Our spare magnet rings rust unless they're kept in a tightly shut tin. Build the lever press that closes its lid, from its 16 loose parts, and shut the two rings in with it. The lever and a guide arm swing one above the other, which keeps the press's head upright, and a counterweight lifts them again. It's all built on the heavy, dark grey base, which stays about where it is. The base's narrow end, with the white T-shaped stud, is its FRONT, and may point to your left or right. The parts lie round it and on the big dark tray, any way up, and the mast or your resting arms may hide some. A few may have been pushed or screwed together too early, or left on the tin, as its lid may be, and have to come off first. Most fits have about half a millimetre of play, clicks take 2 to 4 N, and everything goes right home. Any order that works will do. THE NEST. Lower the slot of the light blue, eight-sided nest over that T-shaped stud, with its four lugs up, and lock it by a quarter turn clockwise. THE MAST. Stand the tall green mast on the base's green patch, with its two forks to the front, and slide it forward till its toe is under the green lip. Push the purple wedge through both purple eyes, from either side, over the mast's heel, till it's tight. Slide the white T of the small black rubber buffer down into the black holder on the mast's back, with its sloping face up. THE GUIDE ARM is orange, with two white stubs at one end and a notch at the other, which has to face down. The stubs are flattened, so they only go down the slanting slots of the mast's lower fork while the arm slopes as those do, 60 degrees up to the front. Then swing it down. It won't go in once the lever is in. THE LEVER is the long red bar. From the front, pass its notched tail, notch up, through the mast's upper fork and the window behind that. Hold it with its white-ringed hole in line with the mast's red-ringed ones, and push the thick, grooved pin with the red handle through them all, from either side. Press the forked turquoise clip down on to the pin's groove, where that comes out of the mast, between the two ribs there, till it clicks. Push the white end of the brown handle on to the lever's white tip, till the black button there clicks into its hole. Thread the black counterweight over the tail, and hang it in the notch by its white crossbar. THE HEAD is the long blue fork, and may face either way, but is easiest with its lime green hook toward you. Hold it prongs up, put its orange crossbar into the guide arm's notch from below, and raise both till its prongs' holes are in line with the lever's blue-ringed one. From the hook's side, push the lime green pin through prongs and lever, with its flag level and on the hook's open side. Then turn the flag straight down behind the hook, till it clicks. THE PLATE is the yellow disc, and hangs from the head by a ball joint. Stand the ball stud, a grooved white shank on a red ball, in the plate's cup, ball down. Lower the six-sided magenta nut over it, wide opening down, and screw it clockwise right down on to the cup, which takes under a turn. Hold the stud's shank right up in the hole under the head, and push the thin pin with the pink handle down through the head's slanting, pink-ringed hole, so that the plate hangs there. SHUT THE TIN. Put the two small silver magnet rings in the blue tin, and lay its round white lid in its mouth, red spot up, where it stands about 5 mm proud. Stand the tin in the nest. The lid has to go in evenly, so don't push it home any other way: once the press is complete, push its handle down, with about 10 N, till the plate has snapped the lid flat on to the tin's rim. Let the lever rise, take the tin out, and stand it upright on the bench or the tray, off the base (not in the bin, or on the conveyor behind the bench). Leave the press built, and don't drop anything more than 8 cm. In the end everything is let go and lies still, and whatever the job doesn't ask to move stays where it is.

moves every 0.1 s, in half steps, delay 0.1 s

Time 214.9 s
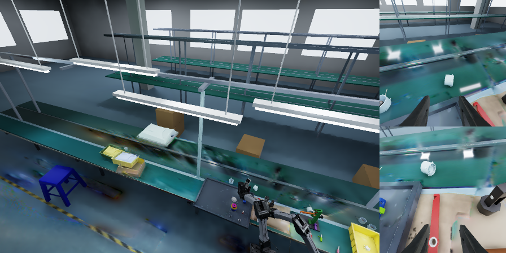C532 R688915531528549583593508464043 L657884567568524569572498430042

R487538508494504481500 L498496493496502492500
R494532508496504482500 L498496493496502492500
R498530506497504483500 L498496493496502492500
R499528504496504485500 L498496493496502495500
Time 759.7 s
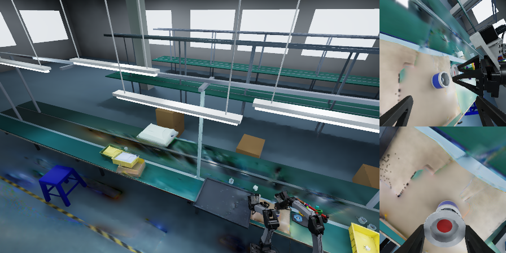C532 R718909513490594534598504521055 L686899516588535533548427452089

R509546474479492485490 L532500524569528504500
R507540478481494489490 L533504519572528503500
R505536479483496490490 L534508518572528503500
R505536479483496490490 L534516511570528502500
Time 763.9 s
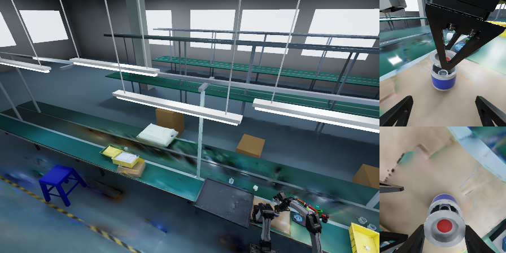C532 R719916510496597523597498525055 L702921507596518523523500403089

R502508501
R503508500498502499490
R504508501
R504510501
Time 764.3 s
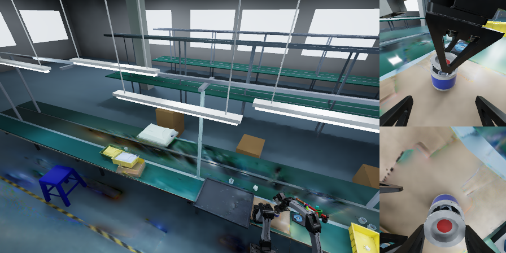C532 R719917510496597522597498526055 L702921507596518523523500403089

R504508501
R504508501498502499490
R504510501
R504510501
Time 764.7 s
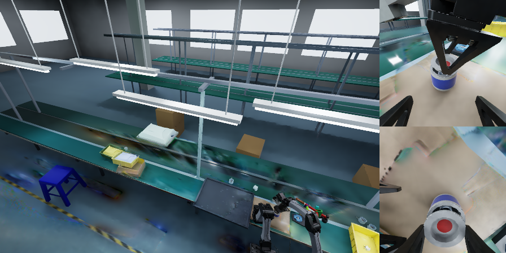C532 R719918510497598521597498526055 L702921507596518523523500403089

R504510501
R503508502498502499490
R506510502
R505512504
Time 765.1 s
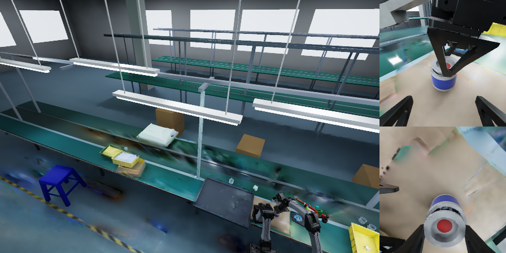C532 R719919510497598521597498526055 L702921507596518523523500403089

R504508501
R506508499
R506508499
R504508501
R504508501
R506508499
R504508501
R504508501
R504508501
R503508500
R501506498
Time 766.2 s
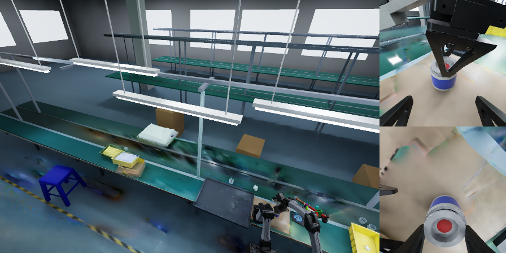C532 R719920510497598521597497526055 L702921507596518523523500403089

R501506498
R500504497
R500504497
R500504497
R500504497
R500504497
R500504497
R500504497
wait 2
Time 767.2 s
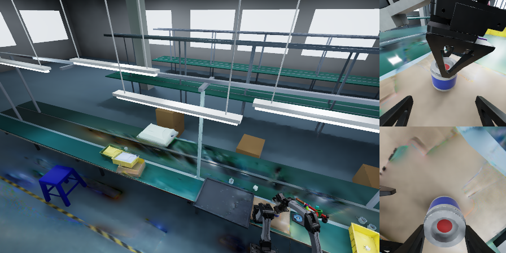C532 R719920510498598521597497525055 L702921507596518523523500403089

R500502497499502502517
R500502497499502502517
R500502497497502500515
R499492504
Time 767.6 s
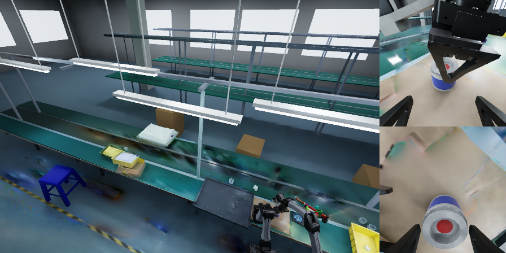C532 R719922509498598519597497525070 L702921507596518523523500403089

R498484506
R500480507
R497482508
R497482508
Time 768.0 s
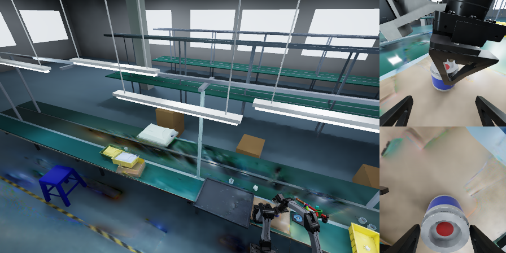C532 R719923509498598518597497524070 L702921507596518523523500403089

R498486506
R500492500
R501496498
R500496497
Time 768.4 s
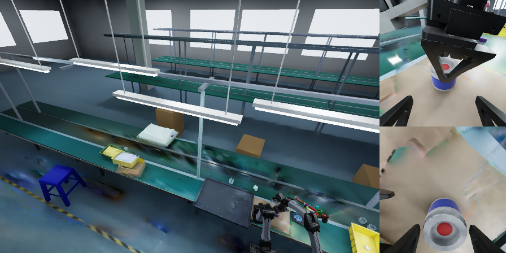C532 R719921511498598520597497524070 L702921507596518523523500403089

R500496497
R500496497
R501496498
hold
hold
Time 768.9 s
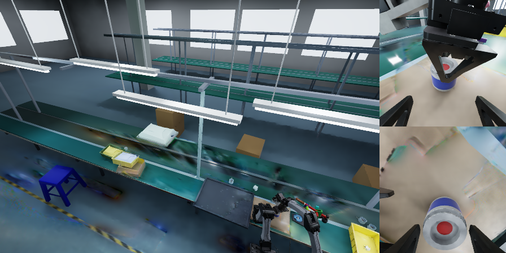C532 R719921510498598520597497524070 L702921507596518523523500403089

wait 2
R501496498
R502494497
R501490496500500500500
R502484494
R502476491497500500500
R500468490
R501458488
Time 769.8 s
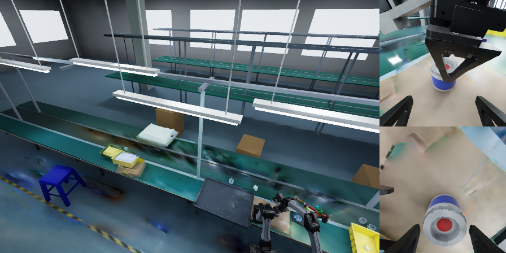C532 R719920510498598518597497524070 L702921507596518523523500403089

R503454482497500500500
R507430478498498503500
R508406479499496504500
R515382463501490508489
